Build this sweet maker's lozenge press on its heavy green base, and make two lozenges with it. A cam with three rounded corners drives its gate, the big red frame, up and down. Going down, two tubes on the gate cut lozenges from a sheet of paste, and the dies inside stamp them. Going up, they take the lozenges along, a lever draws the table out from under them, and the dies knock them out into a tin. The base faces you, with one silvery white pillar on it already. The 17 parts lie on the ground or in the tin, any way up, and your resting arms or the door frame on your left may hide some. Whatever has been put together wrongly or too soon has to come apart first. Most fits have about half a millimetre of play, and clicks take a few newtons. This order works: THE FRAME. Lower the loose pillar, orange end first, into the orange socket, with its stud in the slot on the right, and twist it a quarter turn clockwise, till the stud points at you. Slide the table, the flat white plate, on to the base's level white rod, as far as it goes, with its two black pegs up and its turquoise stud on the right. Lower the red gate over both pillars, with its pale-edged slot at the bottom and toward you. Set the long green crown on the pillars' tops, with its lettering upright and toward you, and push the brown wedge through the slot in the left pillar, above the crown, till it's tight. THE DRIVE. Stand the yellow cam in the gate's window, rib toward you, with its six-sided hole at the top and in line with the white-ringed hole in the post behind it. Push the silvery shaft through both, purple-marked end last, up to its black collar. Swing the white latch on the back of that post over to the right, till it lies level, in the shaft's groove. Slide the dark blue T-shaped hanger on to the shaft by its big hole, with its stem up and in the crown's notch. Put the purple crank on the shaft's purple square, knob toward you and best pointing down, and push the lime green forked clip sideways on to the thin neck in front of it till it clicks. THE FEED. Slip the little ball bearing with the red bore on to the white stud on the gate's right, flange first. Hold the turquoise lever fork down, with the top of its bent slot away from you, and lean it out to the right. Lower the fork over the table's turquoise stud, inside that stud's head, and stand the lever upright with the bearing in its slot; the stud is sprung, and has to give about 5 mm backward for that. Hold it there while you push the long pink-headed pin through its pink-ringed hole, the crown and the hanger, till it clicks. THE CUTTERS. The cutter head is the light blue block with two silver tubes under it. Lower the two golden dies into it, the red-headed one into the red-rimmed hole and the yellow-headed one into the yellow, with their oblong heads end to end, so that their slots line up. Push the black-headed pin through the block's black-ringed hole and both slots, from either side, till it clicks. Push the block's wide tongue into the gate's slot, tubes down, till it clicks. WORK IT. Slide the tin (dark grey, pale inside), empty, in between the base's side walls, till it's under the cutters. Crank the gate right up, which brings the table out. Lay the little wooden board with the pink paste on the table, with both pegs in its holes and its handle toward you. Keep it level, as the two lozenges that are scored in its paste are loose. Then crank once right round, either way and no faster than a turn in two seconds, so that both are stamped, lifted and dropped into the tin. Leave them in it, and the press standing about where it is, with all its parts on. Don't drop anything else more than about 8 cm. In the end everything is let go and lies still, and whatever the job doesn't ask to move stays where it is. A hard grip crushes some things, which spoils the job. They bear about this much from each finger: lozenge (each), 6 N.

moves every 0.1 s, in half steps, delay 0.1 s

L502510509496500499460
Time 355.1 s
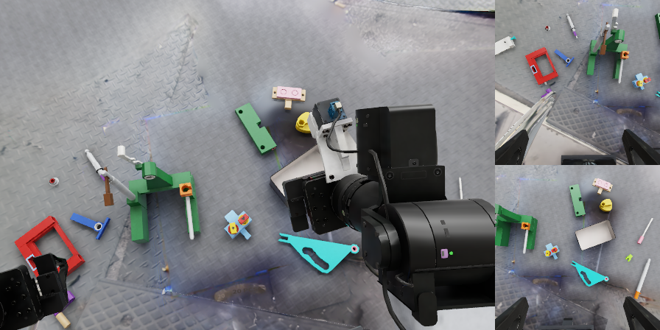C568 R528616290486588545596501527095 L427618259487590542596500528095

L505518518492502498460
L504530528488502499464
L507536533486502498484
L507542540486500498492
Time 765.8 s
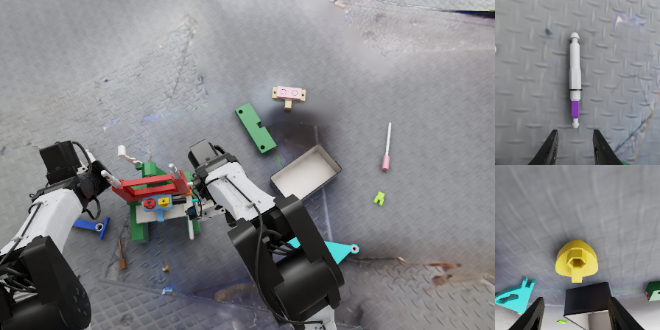C568 R501701304525597507475500597053 L406704323484588545578484560036

R500500500500500500491
R502500501500500500495
hold
hold
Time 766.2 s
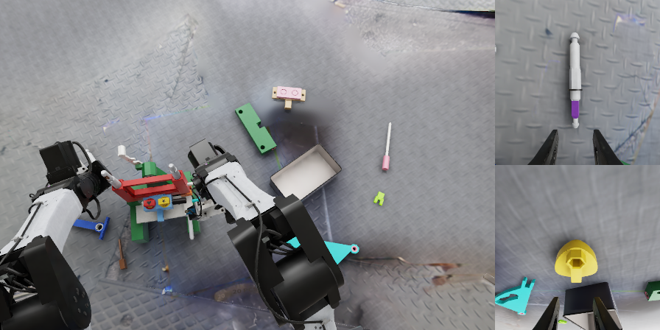C568 R501701304525597507475500597034 L406704323484588545578484560036

hold
R504514501
R508526502
R512538503
R512542501
R510534501
R512528503
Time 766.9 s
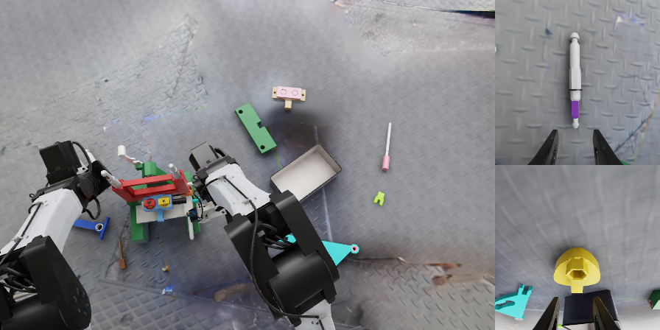C568 R501705304525597506474500597034 L406704323484588545578484560036

R511524505
R513524504
R514526502
R514526502
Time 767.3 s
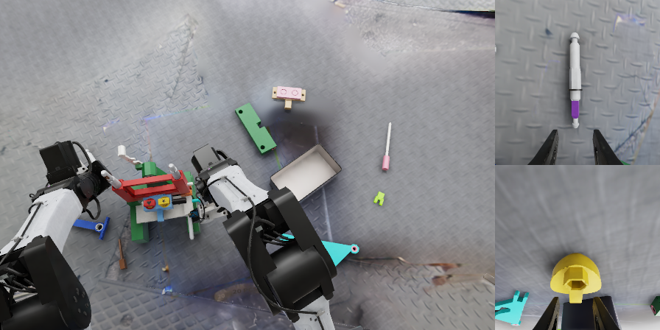C568 R501708304525597507474500597034 L406704323484588545578484560036

R514526502
R512522501
R510516501
R509510498
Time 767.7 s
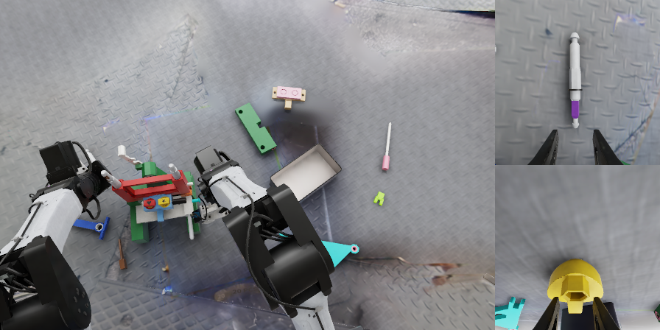C568 R502710305525597507474500597034 L406704323484588545578484560036

R509508498
R509508498
R511508497
R509506498
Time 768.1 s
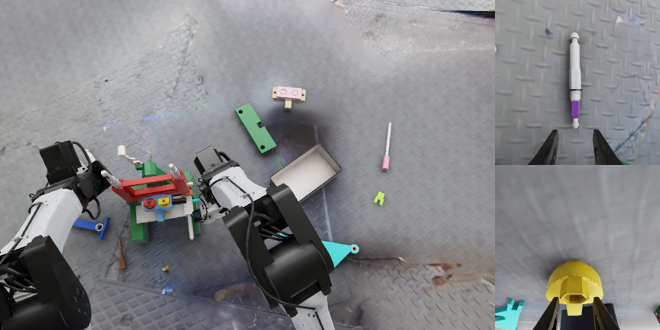C568 R502711305525597507474499597034 L406704323484588545578484560036

R506504500
hold
hold
R500500500499500498466
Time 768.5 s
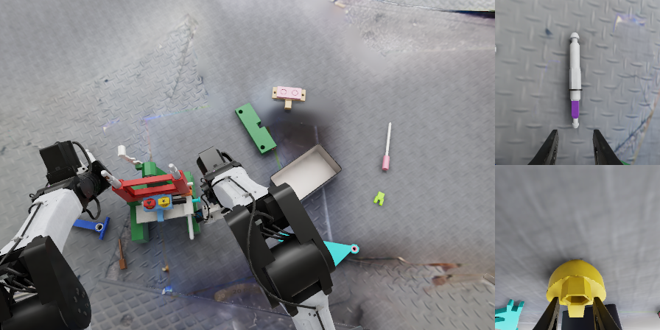C568 R503711305525597507475499597034 L406704323484588545578484560036

R501500498499500498466
R501500498499500498488
R500500500500500500488
R500500500500500500488
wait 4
R501486498
R501470498
R501456498
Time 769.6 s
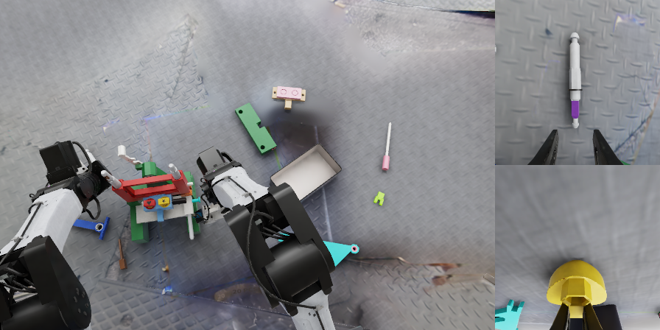C568 R503711304525597507475500597014 L406704323484588545578484560036

R500442500
R480432503511508513490
R461426506521518527490
R449426502529526537490
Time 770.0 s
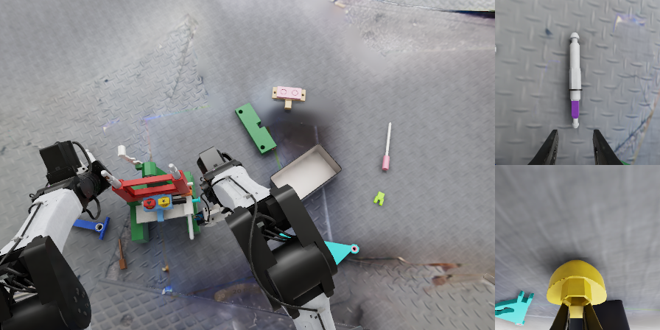C568 R504708302525597504476502597014 L406704323484588545578484560036

R445436497530530542490
R438444497531532544490
R433446502532532547490
R432446506534534549490
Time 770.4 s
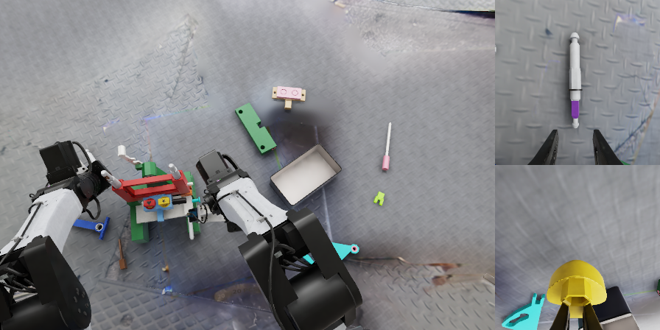C568 R499702300512598512489489599014 L406704323484588545578484560036

R433442510535534552490
R434440512535534552490
R434438512537534554490
R433438516537536554490
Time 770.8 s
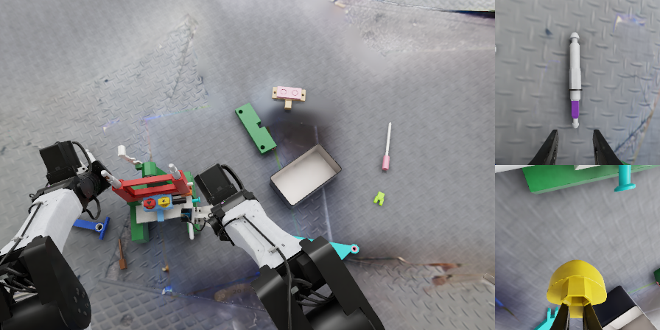C568 R494698296499597523507478597014 L406704323484588545578484560036

R433438516538536555490
R432436520538536555490
R431434522538534557490
R432430526540536557490
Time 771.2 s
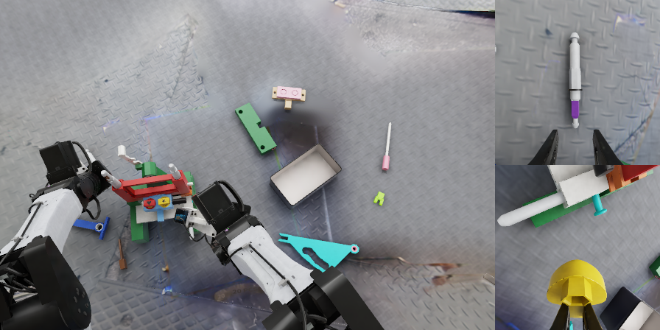C568 R489695293486593535526469591014 L406704323484588545578484560036

R434428527542536558490
R435426529542538558490
R437422532544538558490
R436420534544540558490
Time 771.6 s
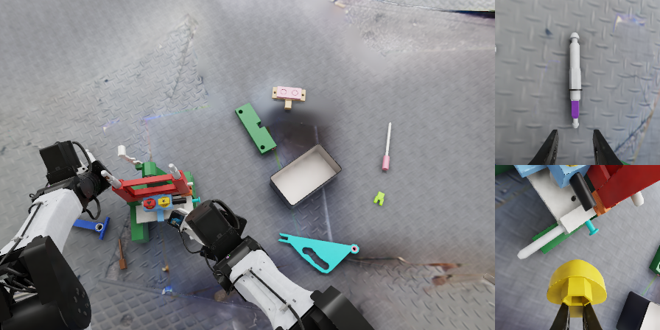C568 R482693291476585547544466583014 L406704323484588545578484560036

R436416534546540559490
R434414533545542561490
R436416534545542563490
R439422532545542563490
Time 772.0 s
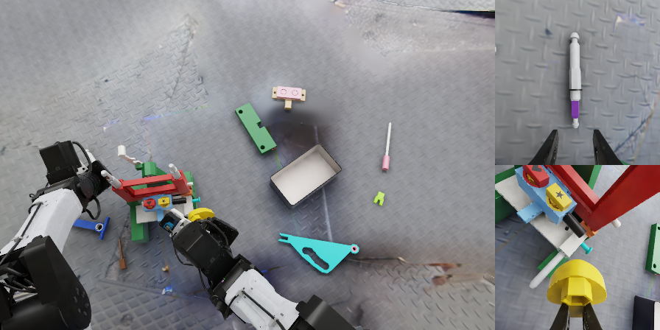C568 R475690291471572562561464570014 L406704323484588545578484560036

R442430529543542562490
R442428529542542564490
R442422529541544566490
R442418529541544566490
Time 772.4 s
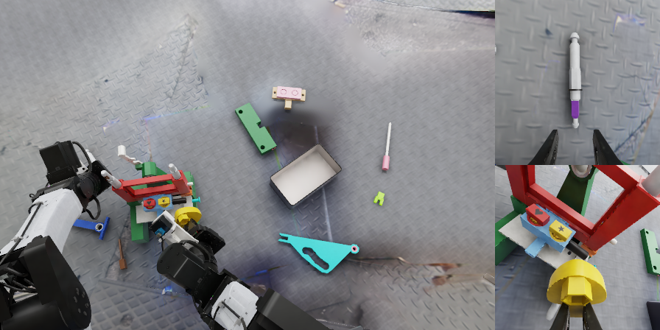C568 R468689291470558575576467556014 L406704323484588545578484560036

R438414528543544568490
R432410528544544571490
R432412526544544573490
R437416524542544572490
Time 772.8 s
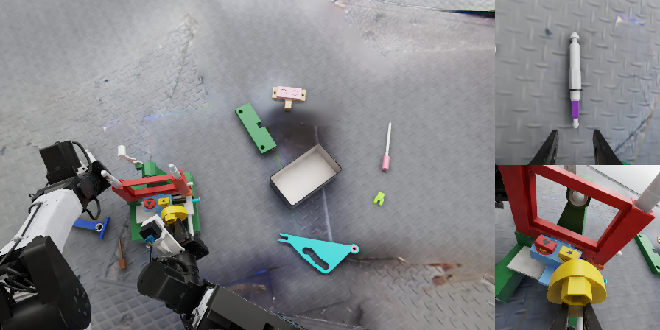C568 R459688292474542587588474539014 L406704323484588545578484560036

R444418521538542569490
R462422516531534559490
R481434524524524548490
R494446529516518538490
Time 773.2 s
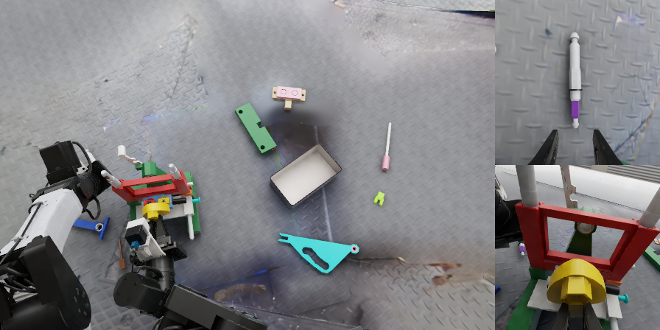C568 R450685294480525595596487524014 L406704323484588545578484560036

R495458534514512531490
R494460527511510528490
R495460526511508526490
R493460525510506524490
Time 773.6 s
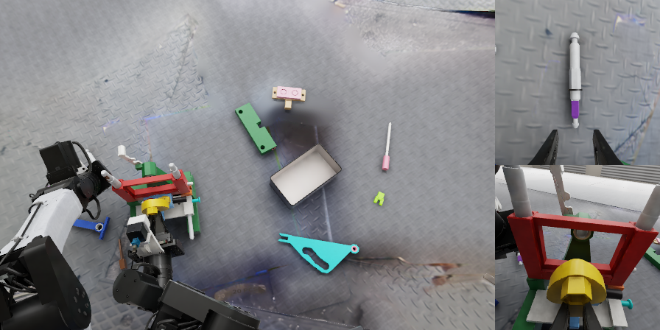C568 R449685296482522596597491520014 L406704323484588545578484560036

R492462529510506524490
R491466531510506524490
R490468537510506524490
R490468537508504523490
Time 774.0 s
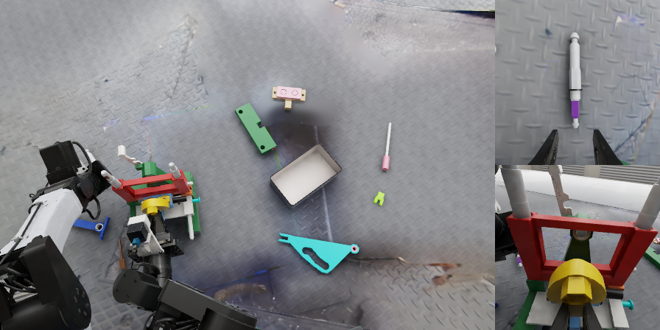C568 R449686296483521596598492519014 L406704323484588545578484560036

R491466537509504521490
R491466537507502521490
R491466537507502521490
R491466537507502521490
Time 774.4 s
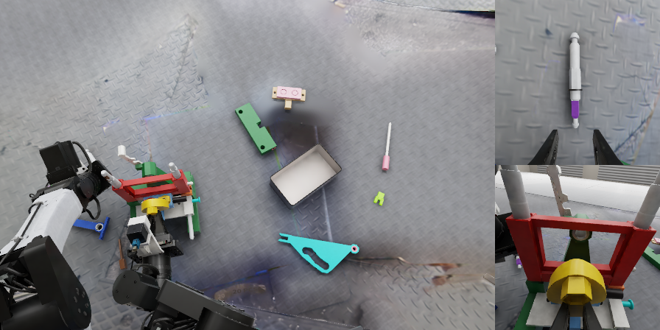C568 R449686296484520597598492518014 L406704323484588545578484560036

R491466537507502521490
R491466537507502521490
R491466537507502521490
R491466537507502521490
R491466537507502521490
R491466537507502521490
R491466537507502521490
R491466537506502523490
R491466537506502523490
R500500500500500500490
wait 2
R499494504
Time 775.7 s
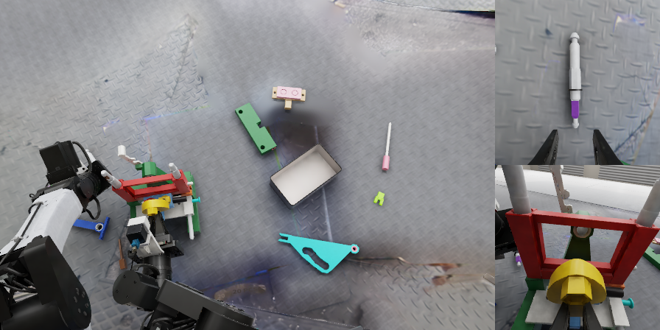C568 R449687296483521596598491519014 L406704323484588545578484560036

R508476500498498506490
R518460497498494506490
R527446493496490507490
R527430491495490509490
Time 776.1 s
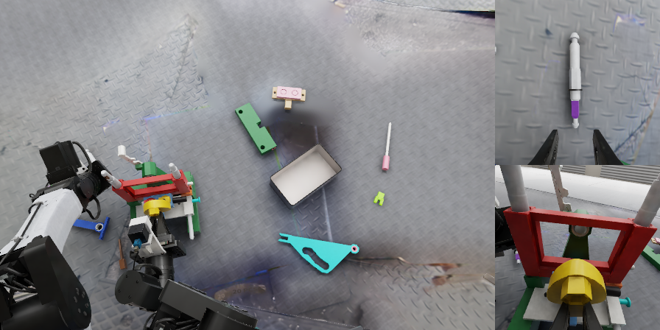C568 R451686296482523596597489521014 L406704323484588545578484560036

R509430496500492515490
R494440500503494518490
R489458501504496516490
R494468500504498514490
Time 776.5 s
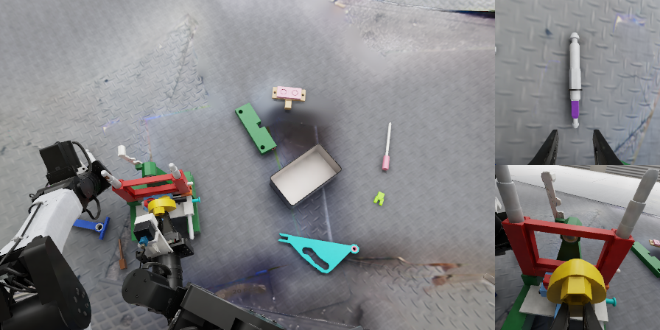C568 R454682295479526594596489525014 L406704323484588545578484560036

R496466501504500514490
R497464503506502514490
R495462503506502516490
R495466503506502514490
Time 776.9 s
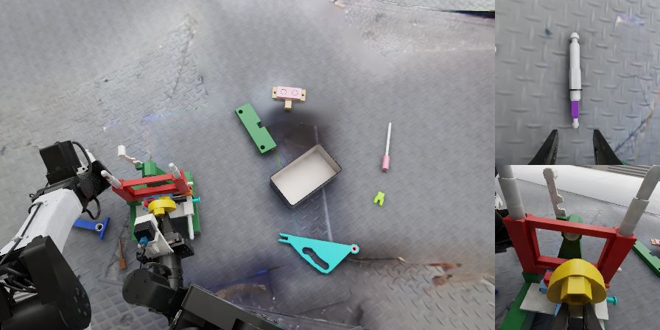C568 R454681295478526594596489526014 L406704323484588545578484560036

R497476503505502512490
R499488502502502507490
hold
hold
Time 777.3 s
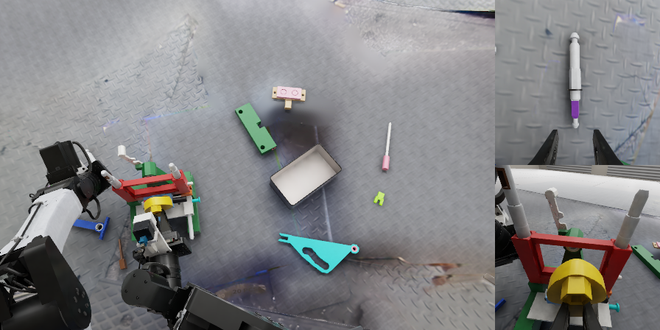C568 R453678295477523594597494525014 L406704323484588545578484560036

hold
R487500501508510509490
R472502502513520518490
R471510515512518518490
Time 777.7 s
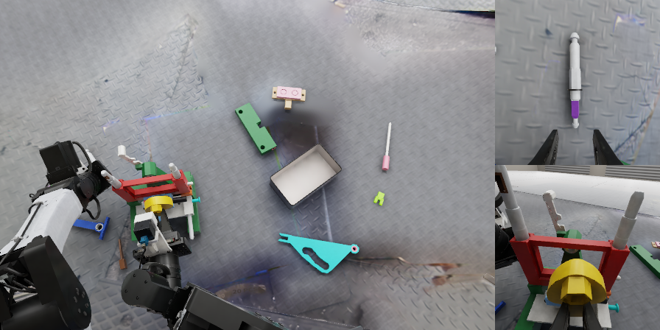C568 R453677296479521595597496522014 L406704323484588545578484560036

R478522519507512510490
R492522521503506503490
R494518515
R493518517
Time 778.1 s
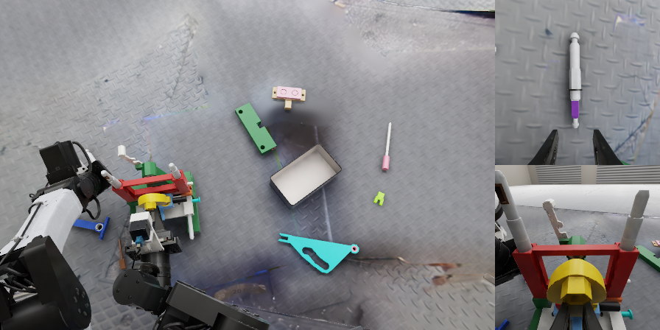C568 R450678298483515597598502517014 L406704323484588545578484560036

R495522517
R493526519
R490530520498498493490
R488530520498498493490
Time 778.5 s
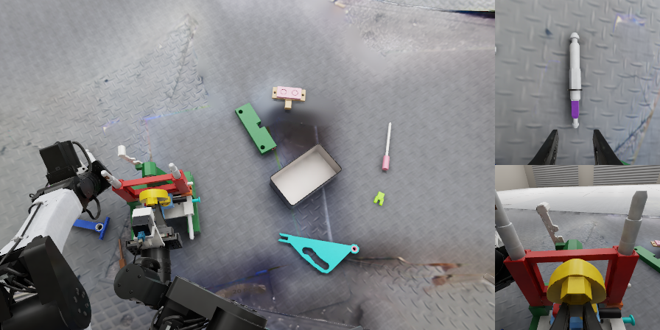C568 R450678300485514598599504515014 L406704323484588545578484560036

R485528515498496493490
R485528508498496493490
R487526502498494491490
R487524501498494491490
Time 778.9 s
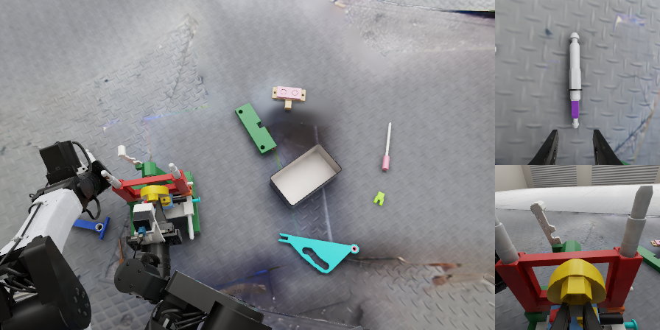C568 R450679302486514598599505514014 L406704323484588545578484560036

R487524501498494491490
R489524501498494491490
R491522502498496493490
R494512500
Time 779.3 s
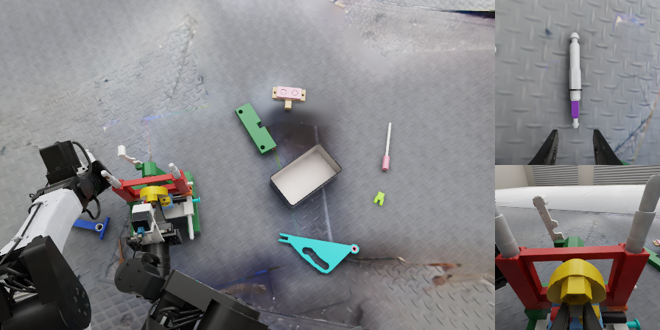C568 R449681302484515598599502515014 L406704323484588545578484560036

R496502501
hold
hold
hold
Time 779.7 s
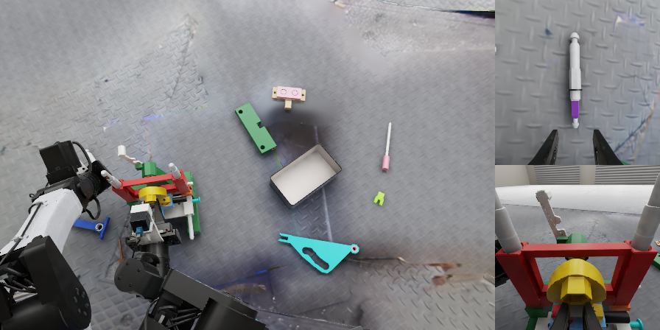C568 R448681302484515597599502516014 L406704323484588545578484560036

R502506499499500498490
R502512499
R502512499
R502510499
R501504498
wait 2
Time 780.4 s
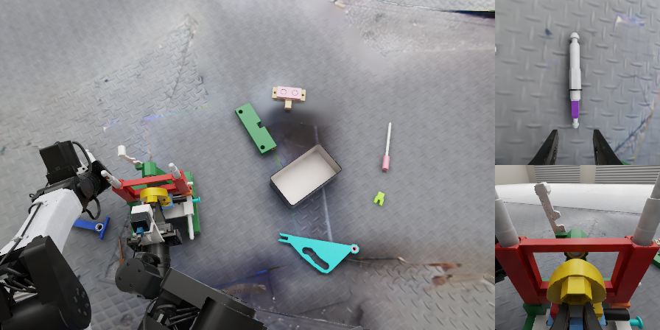C568 R449683302484516597599501516014 L406704323484588545578484560036

R501500502
R500500506
R500500508
R500500508
R498502508
R498502508
R498502508
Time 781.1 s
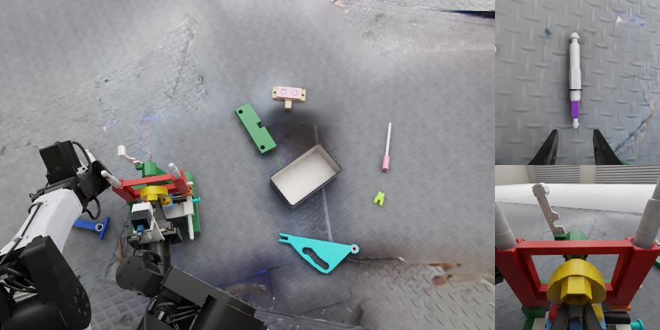C568 R449683303484516597599501516014 L406704323484588545578484560036

R498500508
R498504508497500497490
R498506506
R500506508491500495490
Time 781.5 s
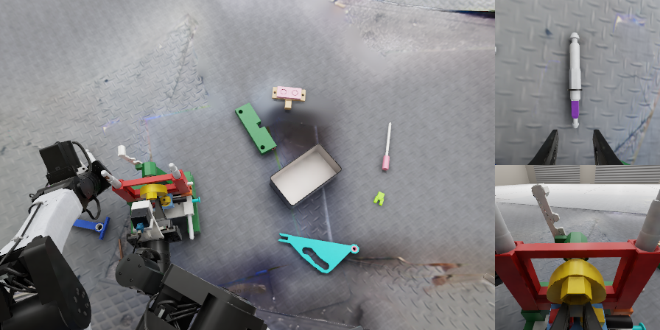C568 R448683304484516597599501516014 L406704323484588545578484560036

R500504508488500497490
R499500510486500498490
R502500509482500497490
R504500509485500496490
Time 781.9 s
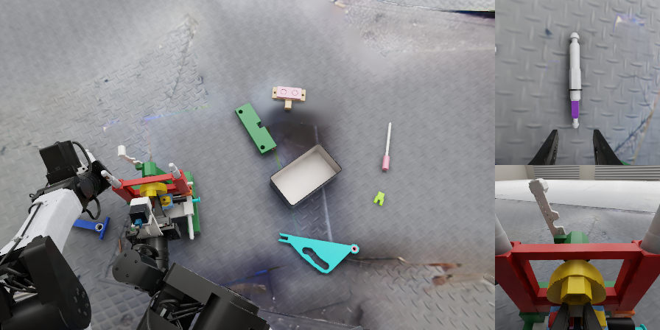C568 R448683305484519597599500516014 L406704323484588545578484560036

R504502509488500497490
R502502509492500498490
R502502509
R502502509
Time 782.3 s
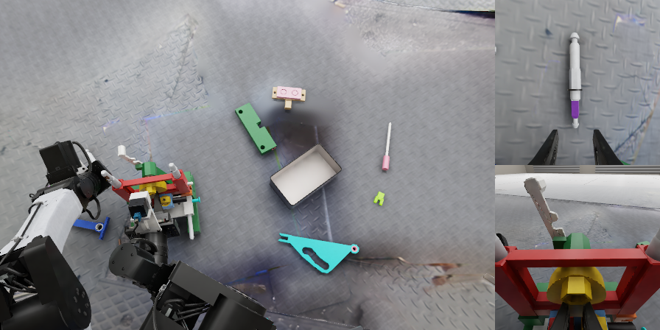C568 R447683307484523596599501516014 L406704323484588545578484560036

R501502511
R502502507
R503502505
R504502501
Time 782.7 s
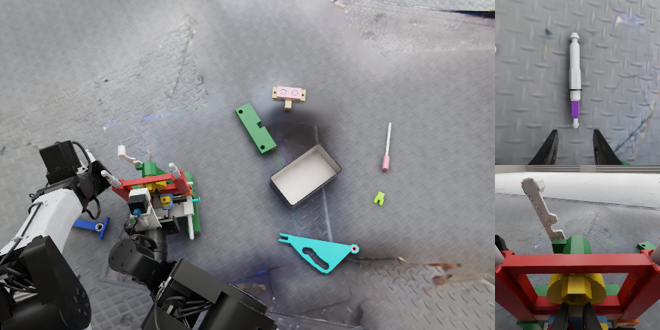C568 R447683308484523596599501516014 L406704323484588545578484560036

hold
R504502501
R504502501
R504502501
R504502501
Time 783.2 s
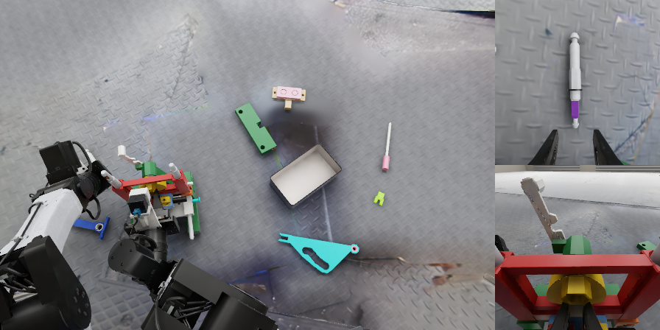C568 R447683308484524596599501516014 L406704323484588545578484560036

R504502501
hold
hold
hold
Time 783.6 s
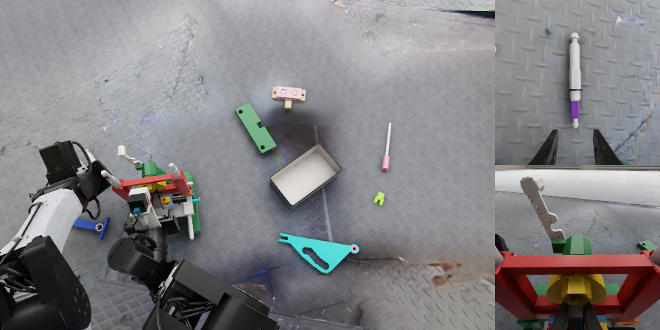C568 R447683308484525596599501516014 L406704323484588545578484560036

hold
R502502501501500498524
R502502501501500498524
R502500501500500500519
R495494496
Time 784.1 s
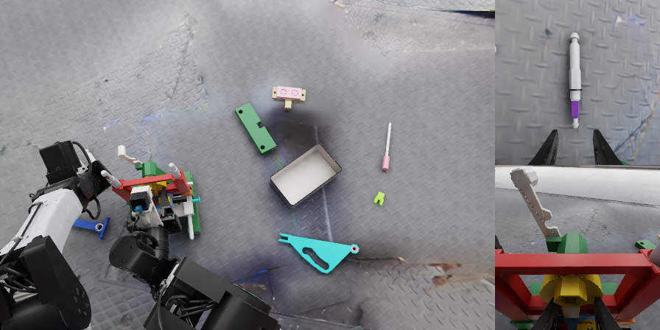C568 R448684309485526595599499516037 L406704323484588545578484560036

R493492496
R495492496
R495492496
R495492496
R497494497
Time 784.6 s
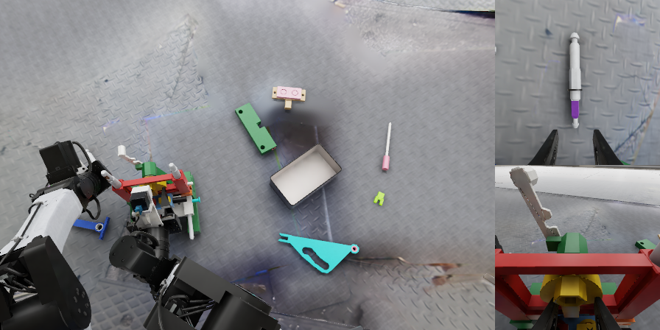C568 R448684309485527595599499516037 L406704323484588545578484560036

R498494499
R500496500
hold
hold
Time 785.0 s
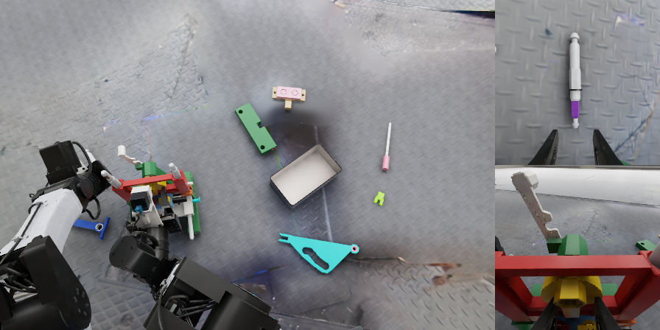C568 R448683309485526595599500516037 L406704323484588545578484560036

hold
hold
L498512506503500497500
L495524511506498493500
L493534517507498491500
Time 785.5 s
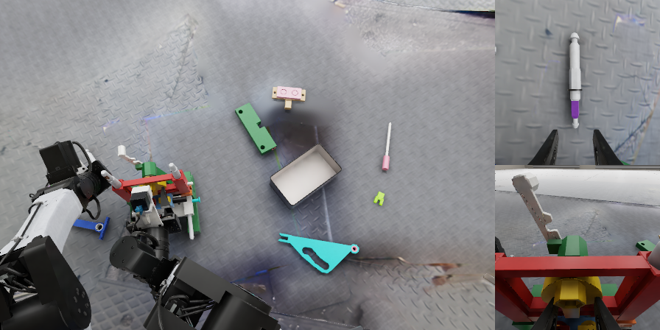C568 R448683309484525595599500516037 L406704323484588545578483560036

L495544519507498490500
L492546514505496491500
L491540510504496493500
L488532511504496495500
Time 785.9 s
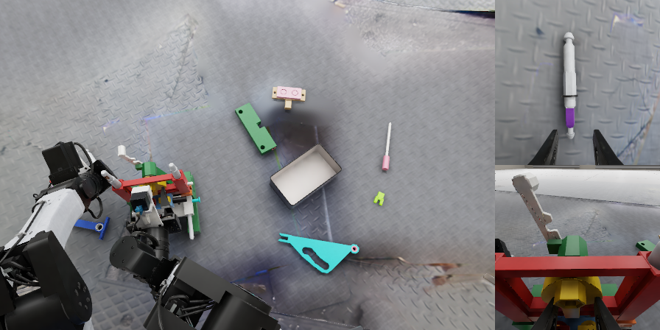C568 R448683309484525595599500516037 L407708325487587547578479559036

L487528515503496497500
L487530515
L488534511
L490538507
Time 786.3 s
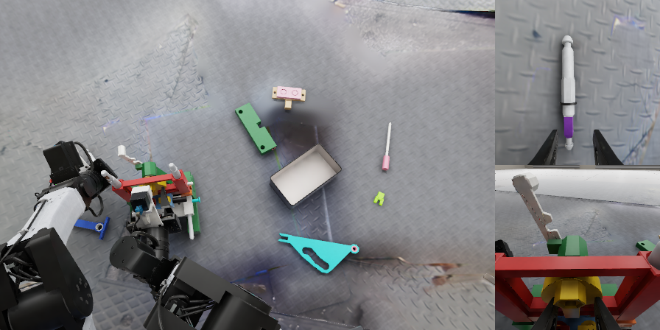C568 R448683309484525595599500516037 L406710328487586549578478559036

L491534504
L491528502
L493522502
L491520502
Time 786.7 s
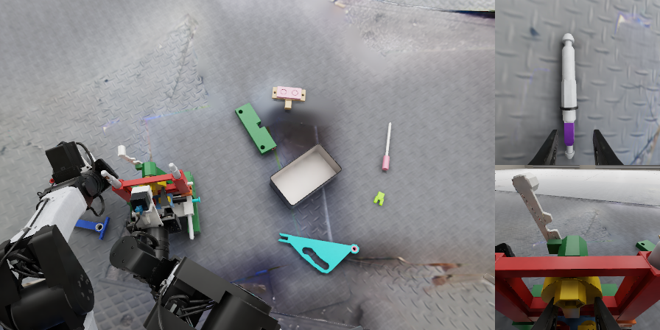C568 R448683309484525595599500516037 L406712328487587548577478559036

L494520500
L494522500
L494520498
L494512498
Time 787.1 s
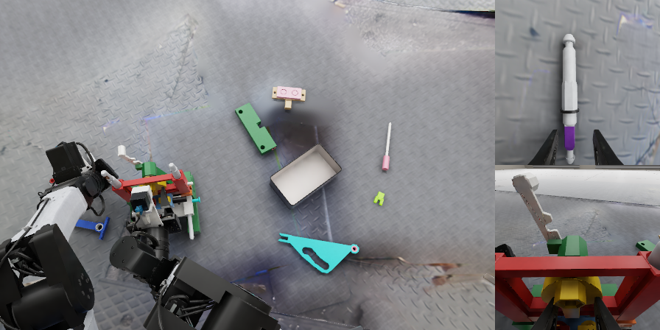C568 R448683309485525595599500516037 L405714328488587548577478560036

L496504499
L499496504
L501496504
hold
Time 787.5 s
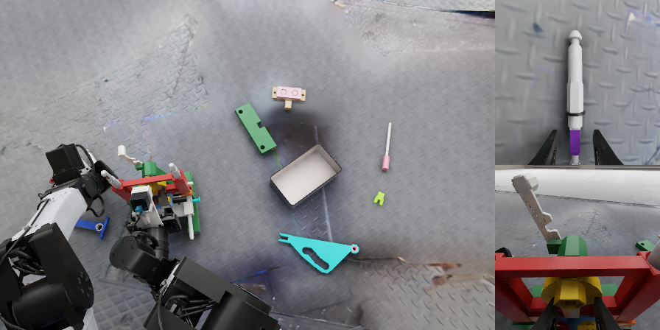C568 R448683309485525596599500516037 L404714328487587548576477561036

hold
hold
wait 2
L502500499500502500464
L502500499500502500464
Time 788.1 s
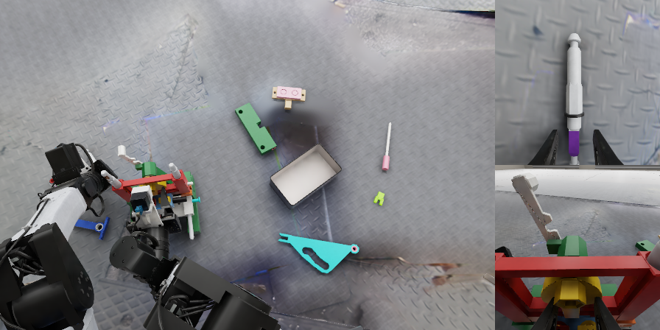C568 R448683309485525596599500516037 L404714328487587548576477561025

L502502499500502500486
L502502499500500500492
L501502498500500500492
L501502498500500500492
